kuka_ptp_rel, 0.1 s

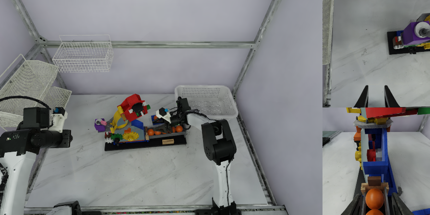R joints 15 125 87 -22 -69 -58, 413 -26 113, -7 95 -31, 100 8 0, 44. L joints 7 63 79 -75 4 5, 249 324 267, 52 -1 -85, 0 -100 1, 22. Camera -120 -41 891, 65 -2 -76, -2 -100 1

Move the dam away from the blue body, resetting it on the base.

R: PTP_REL {A1 0.09, A2 0.02, A3 -0.02, A4 0.26, A5 0.06, A6 0.23}
R: GRIP(44.1)
L: GRIP(20.9)
